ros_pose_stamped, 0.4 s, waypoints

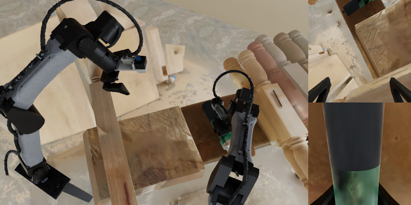R 519 -216 36, 13 12 -98, 79 -61 3, 58. L 386 129 302, 25 -44 -86, -93 -34 -10, 93. Camera 55 -158 912, 42 25 -87, 50 -86 0
right_pose: {position: {x: 0.5188, y: -0.2164, z: 0.0361}, orientation: {x: -0.893, y: -0.442, z: -0.084, w: 0.026}}
right_gripper: {position: 0.0581}
left_pose: {position: {x: 0.3857, y: 0.1290, z: 0.3015}, orientation: {x: 0.784, y: -0.562, z: 0.240, w: 0.110}}
left_gripper: {position: 0.0927}

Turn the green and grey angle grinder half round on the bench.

right_pose: {position: {x: 0.5220, y: -0.2055, z: 0.0627}, orientation: {x: -0.945, y: -0.306, z: -0.107, w: 0.042}}
right_gripper: {position: 0.0176}
left_pose: {position: {x: 0.3856, y: 0.1288, z: 0.3017}, orientation: {x: 0.784, y: -0.562, z: 0.240, w: 0.111}}
